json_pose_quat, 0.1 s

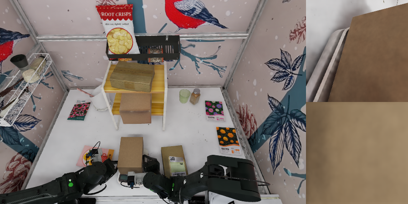R 174 -12 88, 80 46 -39, 43 1 90, 46. L 168 116 84, 66 -48 -58, 24 -60 77, 0. Camera -128 -56 876, 65 0 -76, -1 -100 -1
{"right": {"position": [0.174, -0.012, 0.088], "rotation": [0.223, 0.490, 0.674, 0.507], "gripper": 0.046}, "left": {"position": [0.168, 0.116, 0.084], "rotation": [0.366, 0.849, 0.261, 0.276], "gripper": 0.000}}

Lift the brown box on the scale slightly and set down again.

{"right": {"position": [0.167, -0.007, 0.111], "rotation": [0.205, 0.474, 0.685, 0.513]}, "left": {"position": [0.165, 0.110, 0.114], "rotation": [0.390, 0.845, 0.245, 0.271]}}
